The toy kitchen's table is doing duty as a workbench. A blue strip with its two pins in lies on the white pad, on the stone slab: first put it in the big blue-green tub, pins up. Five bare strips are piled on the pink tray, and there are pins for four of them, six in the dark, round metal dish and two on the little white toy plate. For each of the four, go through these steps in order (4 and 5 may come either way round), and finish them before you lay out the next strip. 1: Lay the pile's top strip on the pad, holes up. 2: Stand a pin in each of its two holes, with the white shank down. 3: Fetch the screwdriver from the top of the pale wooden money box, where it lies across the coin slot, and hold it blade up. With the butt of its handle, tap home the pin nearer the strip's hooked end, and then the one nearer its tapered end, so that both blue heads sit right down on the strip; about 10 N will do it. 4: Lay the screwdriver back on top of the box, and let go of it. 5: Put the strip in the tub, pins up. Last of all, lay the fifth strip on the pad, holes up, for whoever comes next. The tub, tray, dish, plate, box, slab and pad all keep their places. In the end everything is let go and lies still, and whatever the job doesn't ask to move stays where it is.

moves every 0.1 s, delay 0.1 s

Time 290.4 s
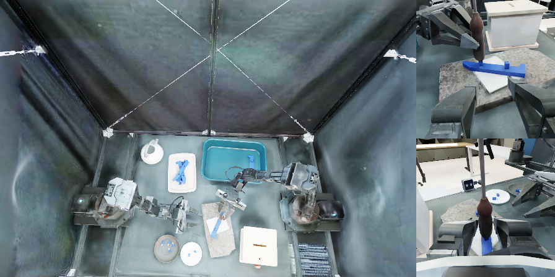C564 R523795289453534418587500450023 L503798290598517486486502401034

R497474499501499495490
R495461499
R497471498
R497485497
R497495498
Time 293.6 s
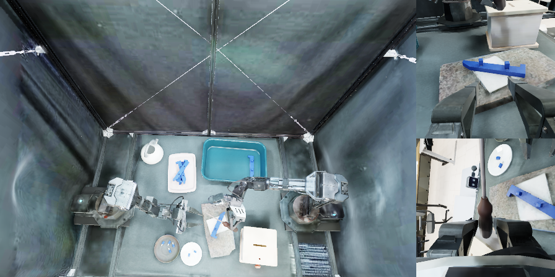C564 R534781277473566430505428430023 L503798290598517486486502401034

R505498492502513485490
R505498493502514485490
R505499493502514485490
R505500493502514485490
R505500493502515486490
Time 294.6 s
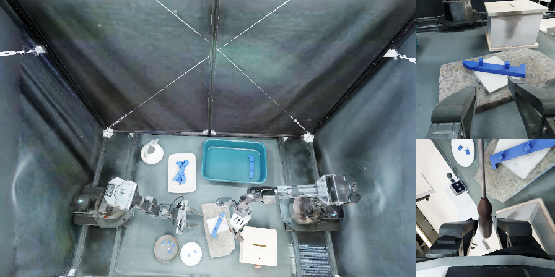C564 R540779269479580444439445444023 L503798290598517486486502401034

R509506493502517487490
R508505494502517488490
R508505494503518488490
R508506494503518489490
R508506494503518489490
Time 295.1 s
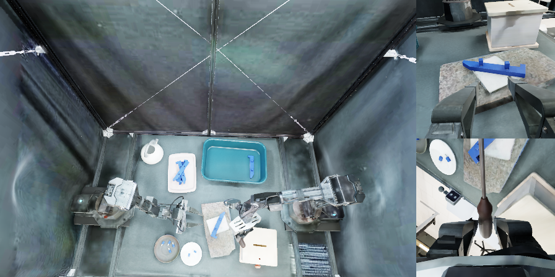C564 R543779264481585451415461465023 L503798290598517486486502401034

R507506494503518490490
R508507493502519490490
R509507493502519490490
R509507492502519491490
R509507492502519491490
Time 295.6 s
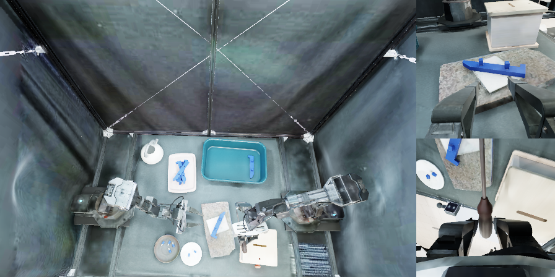C564 R547779260482589458403477495023 L503798290598517486486502401034

R509508492502519492490
R509508492502519492490
R509508492502520493490
R509508493502520493490
R508508493501520494490
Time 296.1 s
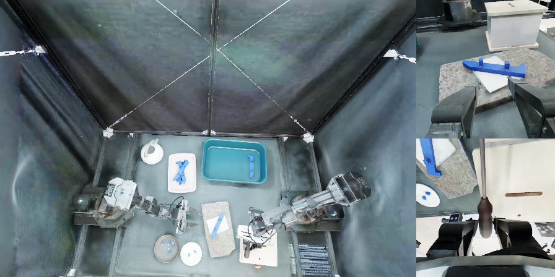C564 R551779255481592465404490528023 L503798290598517486486502401034

R508509494501520494490
R507510495501520494490
R506510495501520495490
R506511495500518496490
R506513496500517496490
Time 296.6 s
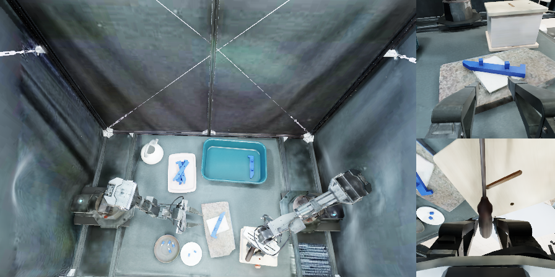C564 R554781252478593470419500558023 L503798290598517486486502401034

R504517498501509498490
R503521499502503499490
R502521500
R501517501
R501513502
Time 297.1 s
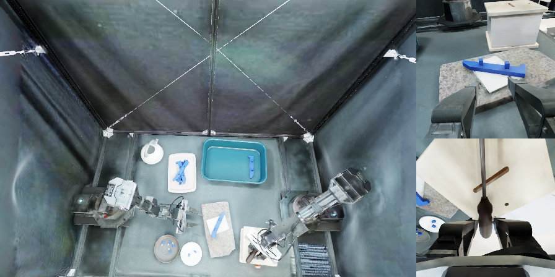C564 R555784250476593471424501565023 L503798290598517486486502401034

R501512503
R501511503
R501511502502499499525
R501511502502499499525
R500508502502500499520
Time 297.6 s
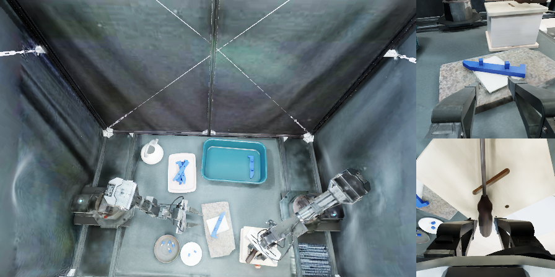C564 R555786250477593472424501565042 L503798290598517486486502401034

R501505502
R501503501
hold
hold
R500481500
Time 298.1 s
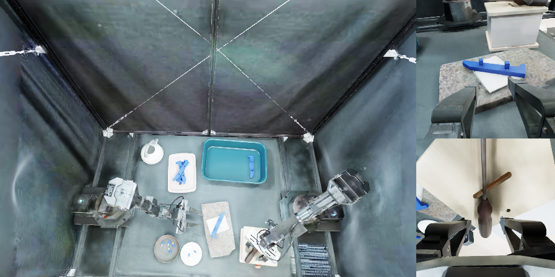C564 R555787251477594473424500565045 L503798290598517486486502401034

R500461500
R487445509
R475441519
R477459519
R486477511
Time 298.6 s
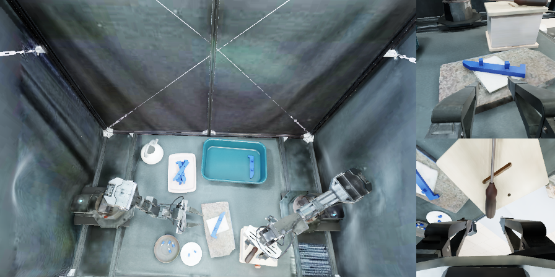C564 R550772256479594474424501565045 L503798290598517486486502401034

R495488501
R496491500
R496491500
R496491500
R497493501
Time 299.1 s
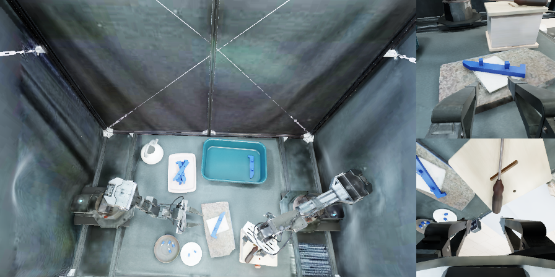C564 R550770255478594474424501565046 L503798290598517486486502401034

R498495501
R499497501
hold
hold
R495502502501499500500
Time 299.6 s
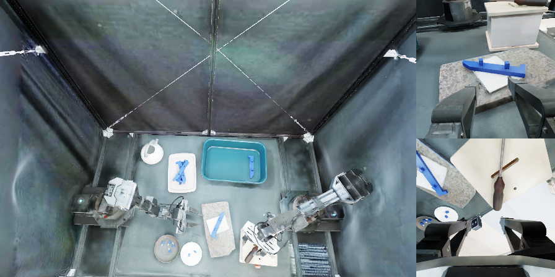C564 R549769256477594473424500565046 L503798290598517486486502401034

R484510507505497499500
R470524516510494496500
R457537526514492494500
R451547536516490492500
R450555543516489490500
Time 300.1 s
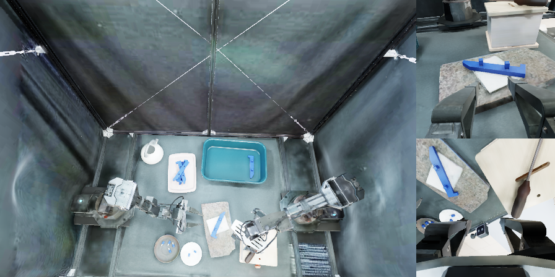C564 R536779263484597485417495556046 L503798290598517486486502401034

R455558548515489488500
R463557547513489488500
R474548540510491489500
R484533528506494493500
R493516514503497496500
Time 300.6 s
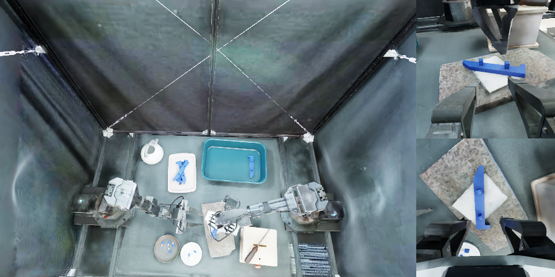C564 R520801282501600500409500542046 L503798290598517486486502401034

R498505505
hold
hold
R501502501
hold
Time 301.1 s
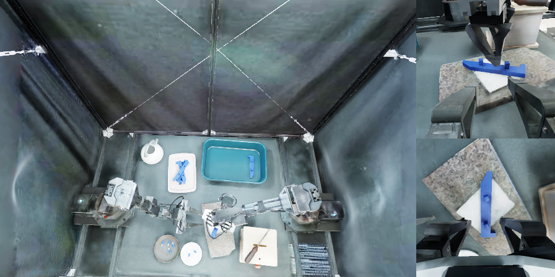C564 R520802283502600501409501541046 L503798290598517486486502401034

hold
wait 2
R501503500500500500495
R501505500500500500495
R502508500
R502509500
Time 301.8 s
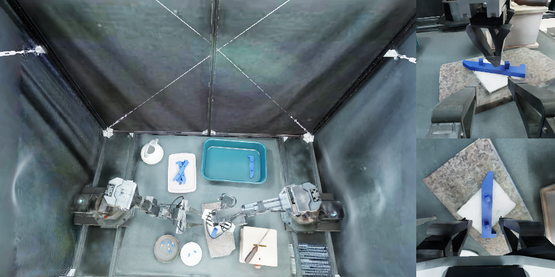C564 R519803283501600501409501541042 L503798290598517486486502401034

R503509500
R504509500
R504509500
R504508500
R504509500
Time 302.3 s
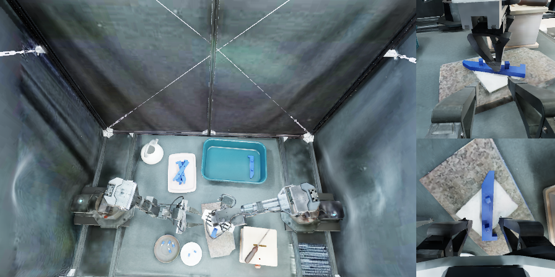C564 R519805283501600501409501541042 L503798290598517486486502401034

R504508500
R503508500
R504509500
R504509500
R504509500
